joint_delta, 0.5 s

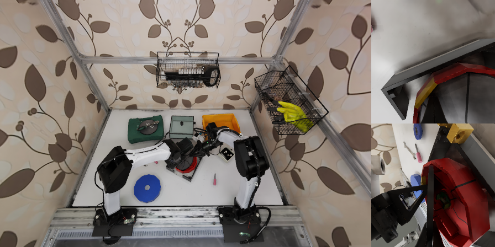R joints 16 110 71 -51 -58 8, 287 -74 98, -23 82 -53, 2 -54 -84, 6. L joints -53 111 79 -50 -13 -92, 267 16 59, 25 1 -97, 63 -76 15, 0. Camera -121 -35 885, 63 -1 -78, -1 -100 0

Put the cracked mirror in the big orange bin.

R426481635263507402494 L521425554378508523500
